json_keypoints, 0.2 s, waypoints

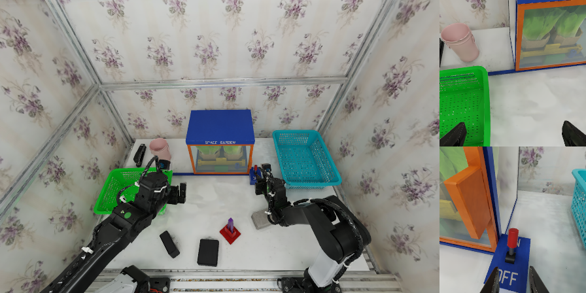R 421 -173 93, 93 15 -34, 17 -98 2, 29. L 298 194 243, 79 -10 -60, -13 -99 -1, 96. Camera -60 -4 860, 66 2 -75, 0 -100 -3
{"right": {"points": [309.6, -191.9, 133.7, 416.8, -149.4, 92.8, 425.2, -197.3, 93.9]}, "left": {"points": [202.5, 205.6, 314.5, 290.0, 136.2, 241.9, 305.6, 250.9, 243.4]}}

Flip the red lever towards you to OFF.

{"right": {"points": [321.9, -192.1, 132.7, 427.4, -147.5, 89.6, 436.6, -195.0, 90.0]}}
